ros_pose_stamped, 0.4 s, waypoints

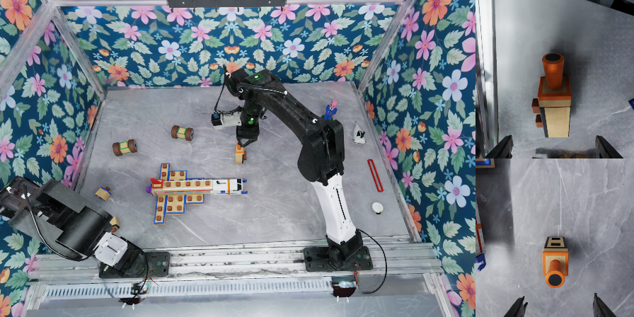R 375 -28 143, -2 19 -98, 100 -1 -2, 56. L 112 452 76, 8 -21 -97, 96 28 2, 65. Camera -148 10 877, 51 -2 -86, -3 -100 1
right_pose: {position: {x: 0.3747, y: -0.0275, z: 0.1432}, orientation: {x: -0.708, y: -0.700, z: -0.060, w: 0.073}}
right_gripper: {position: 0.0558}
left_pose: {position: {x: 0.1118, y: 0.4516, z: 0.0760}, orientation: {x: 0.596, y: 0.795, z: -0.061, w: 0.096}}
left_gripper: {position: 0.0646}

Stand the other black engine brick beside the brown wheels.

right_pose: {position: {x: 0.3739, y: -0.0267, z: 0.1463}, orientation: {x: -0.708, y: -0.699, z: -0.061, w: 0.078}}
right_gripper: {position: 0.0554}
left_pose: {position: {x: 0.1131, y: 0.4473, z: 0.0625}, orientation: {x: 0.586, y: 0.801, z: -0.071, w: 0.102}}
left_gripper: {position: 0.0643}
